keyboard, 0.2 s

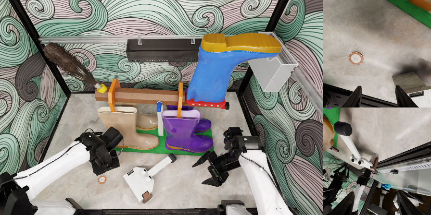R 136 705 257, -67 74 -5, 49 39 -78, 66. L -238 784 313, -2 100 7, 92 -1 40, 51. Camera 888, -1 77 64, 100 1 0

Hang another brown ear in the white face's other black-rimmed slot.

L> a25 f6 w14 i1 e3 z5
